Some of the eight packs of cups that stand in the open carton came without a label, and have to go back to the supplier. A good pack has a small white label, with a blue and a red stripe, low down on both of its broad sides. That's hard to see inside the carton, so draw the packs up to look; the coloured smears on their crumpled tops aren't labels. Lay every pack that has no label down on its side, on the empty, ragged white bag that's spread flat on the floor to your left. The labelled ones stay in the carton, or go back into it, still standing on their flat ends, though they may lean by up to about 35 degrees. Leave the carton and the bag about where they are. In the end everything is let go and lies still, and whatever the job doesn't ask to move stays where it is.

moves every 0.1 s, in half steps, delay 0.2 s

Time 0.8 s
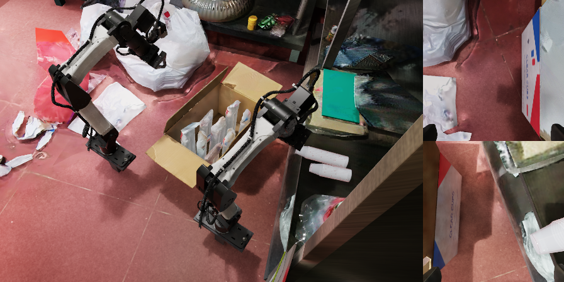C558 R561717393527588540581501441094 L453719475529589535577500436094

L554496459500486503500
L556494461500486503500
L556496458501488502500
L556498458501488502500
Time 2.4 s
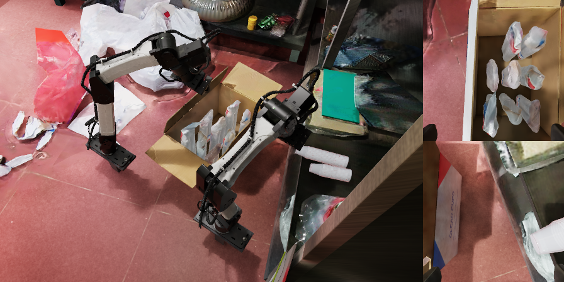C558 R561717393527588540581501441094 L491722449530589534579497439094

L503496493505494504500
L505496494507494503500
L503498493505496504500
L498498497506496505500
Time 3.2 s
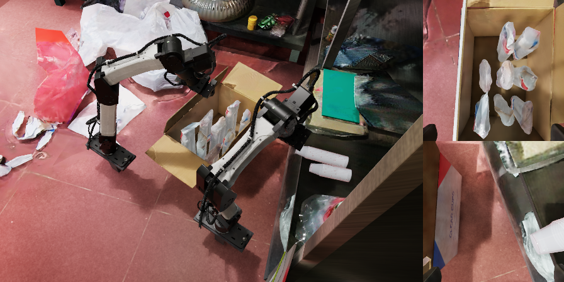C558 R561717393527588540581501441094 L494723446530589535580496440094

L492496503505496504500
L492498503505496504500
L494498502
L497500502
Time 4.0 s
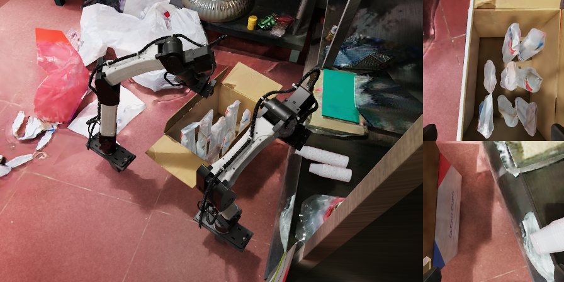C558 R561717393527588540581501441094 L493722447528588538581500441094

L523518505499500498491
L549536510498500497491
L557542511497500495495
L569550515496498491491
L573550517496498488491
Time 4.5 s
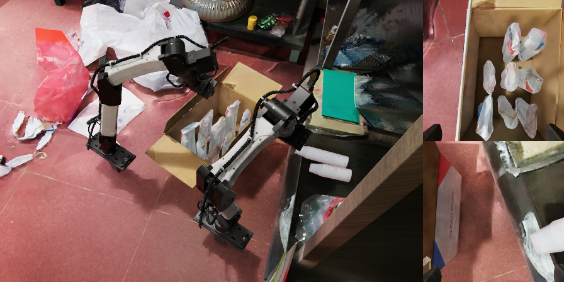C558 R561717393527588540581501441094 L496726447526589538581501441086

L577556519496498488495
L577566526495498489491
L576574532495496489491
L570576536492496489495
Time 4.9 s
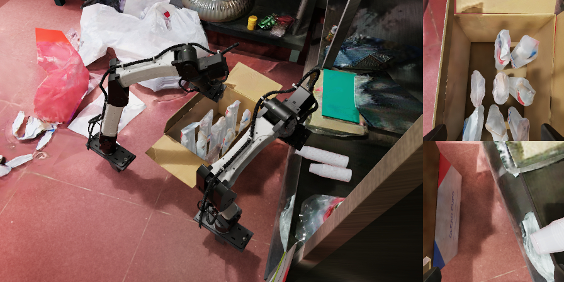C558 R561717393527588540581501441094 L506734449529588538581499442074

L567576539492498489500
L563576537492498489500
L560578536492500489500
L555576532492502489500
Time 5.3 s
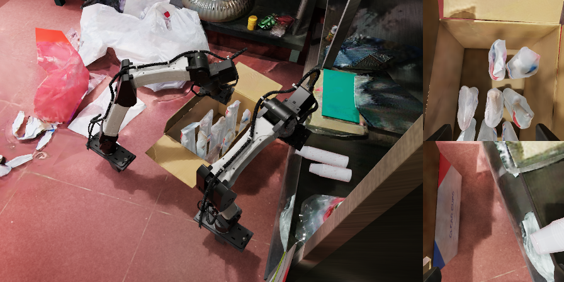C558 R561717393527588540581501441094 L513743454528588539584497445069

L550570529492504489500
L545558525493504490500
L534540517493506490500
L528536512494506492500
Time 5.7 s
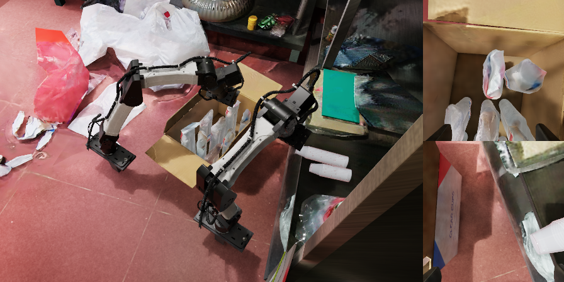C558 R561717393527588540581501441094 L519755460529587539585494448069

L521536509494506495500
L520540511494506495500
L517542510495506496500
L514542510493506497500
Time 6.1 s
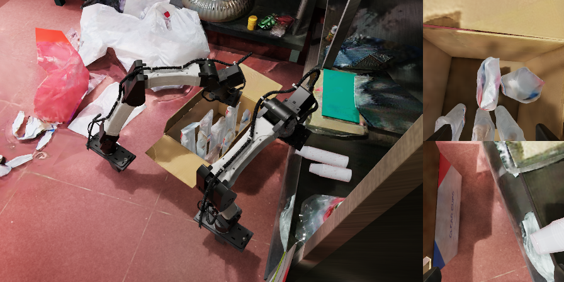C558 R561717393527588540581501441094 L522757461532587538585492448069

L514538510493506497500
L514536510495506496500
L511538509494506499500
L511532505494506499500
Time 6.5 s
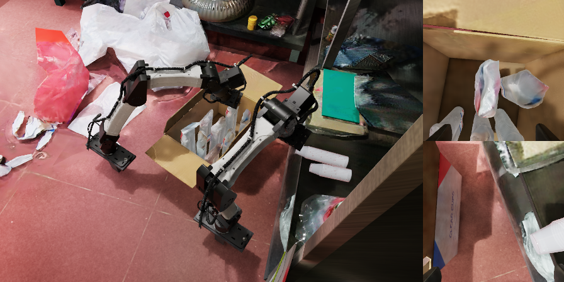C558 R561717393527588540581501441094 L522760462532587538585492448069

L511526505494508499500
L510520503495508496500
L508518504495506496500
L507518503493506497500
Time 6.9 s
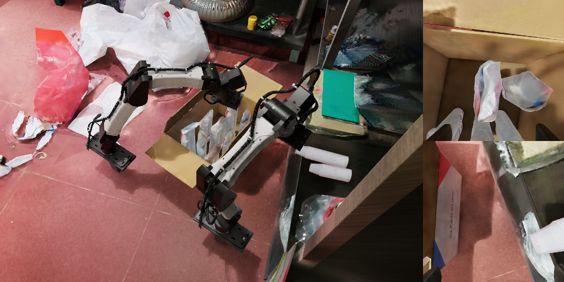C558 R561717393527588540581501441094 L523763463532587538585492448069

L507514503493506497500
L505512504496506498500
L503510500
L503506498
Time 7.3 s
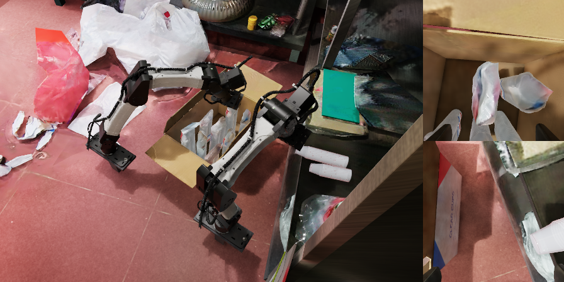C558 R561717393527588540581501441094 L523764463533587537584490447069

L503500498
hold
hold
hold
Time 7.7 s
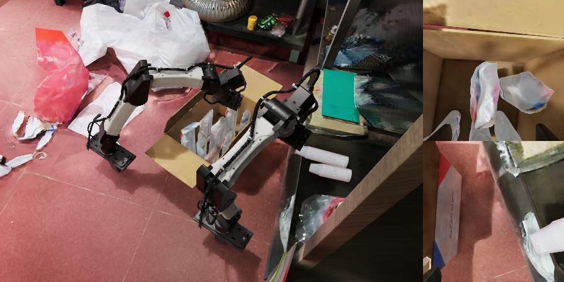C558 R561717393527588540581501441094 L524765463534587535583489446069

hold
L500522507
L502546516500502500500
L505566521
L509566523
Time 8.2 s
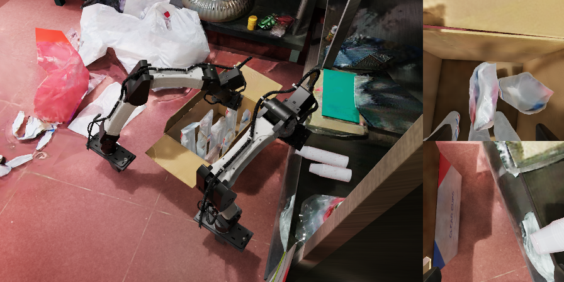C558 R561717393527588540581501441094 L524766463534587535583489445069

L514552517
L515540511
L514532510
L513528511
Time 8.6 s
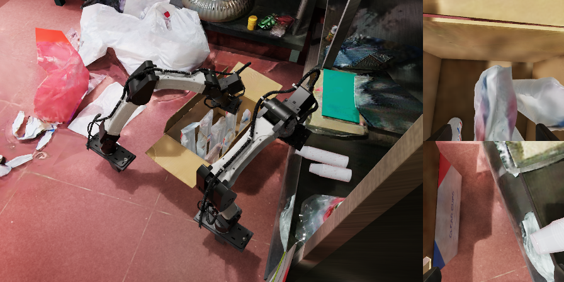C558 R561717393527588540581501441094 L524777466533588535583490445069

L507530510
L506522508
L505520507
L505520507
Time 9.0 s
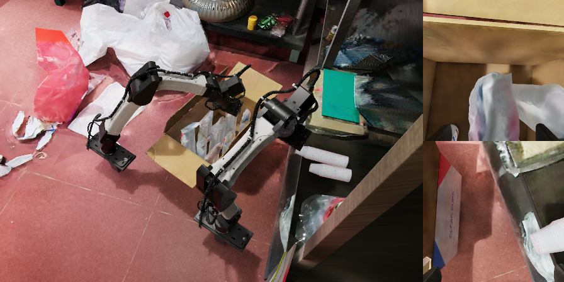C558 R561717393527588540581501441094 L525781467534587535583489445069

L502524506
L500528507
L500524507
L501518504
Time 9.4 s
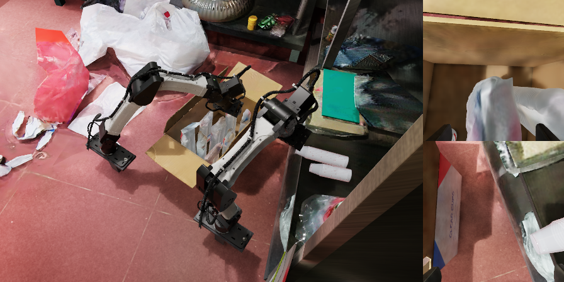C558 R561717393527588540581501441094 L526783468535587535583489445069

L501512504
L500508503
L500508503
L498510501
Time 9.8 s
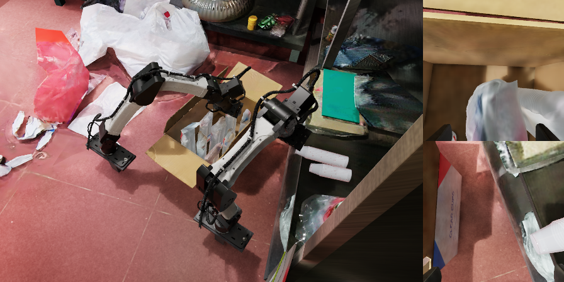C558 R561717393527588540581501441094 L526784468535587535583489445069

L498508501
L498506501
hold
hold
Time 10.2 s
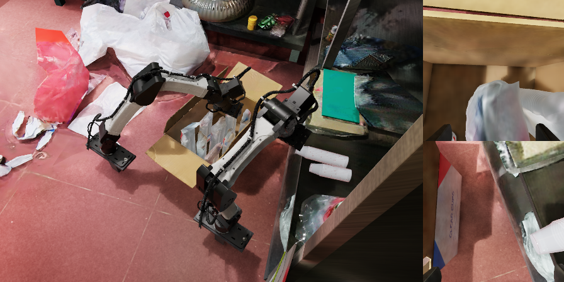C558 R561717393527588540581501441094 L526785468535587535583489445069

hold
hold
L500500500501500502460
L500500500501500502460
L500500500501500502460
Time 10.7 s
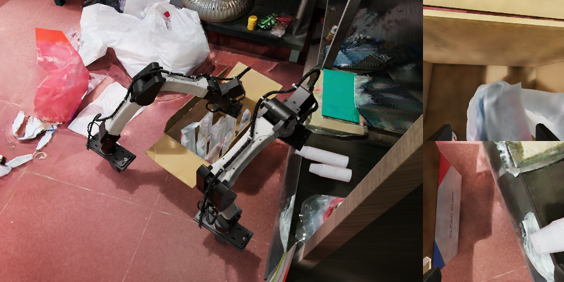C558 R561717393527588540581501441094 L526785468534587535583489445060

L500500500501500502468
L500498500501500502471
L500500500501500502471
L500500500501498502471
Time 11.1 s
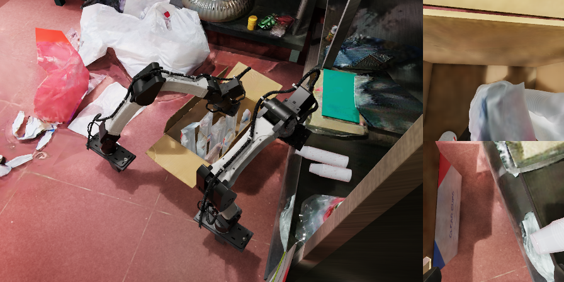C558 R561717393527588540581501441094 L526785468534587535583489445030

L500476500
L500452500502500499490
L498428501
L500404500504500495490
L502378503506500491490
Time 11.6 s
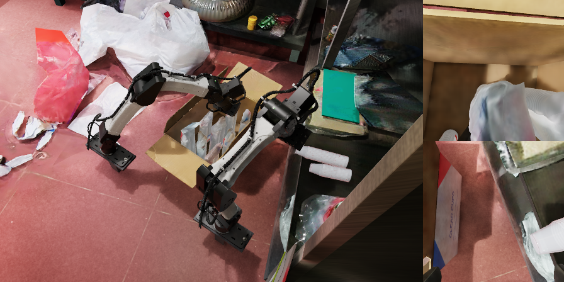C558 R561717393527588540581501441094 L525784468532589534583491445030

L500360503508500487490
L492342503510500486490
L491358501510500486490
L490342503510500483490
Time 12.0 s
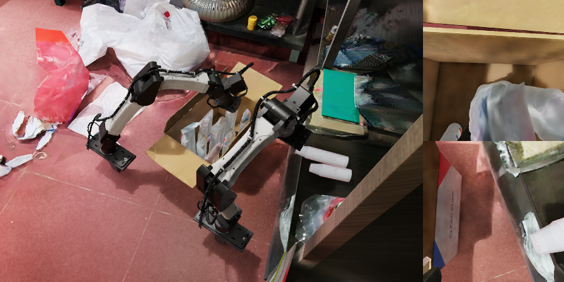C558 R561717393527588540581501441094 L525777468531589534583492445030

L484328502512498482490
L484350502510498483490
L478334501513498481490
L468318496514498478490
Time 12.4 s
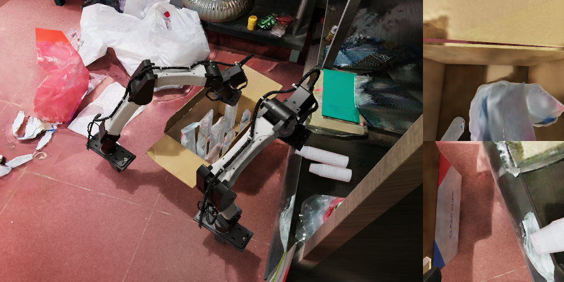C558 R561717393527588540581501441094 L525764468533588534582491444030

L472340498513500481490
L465324495515500477490
L470356496513498481490
L461340491515498477490
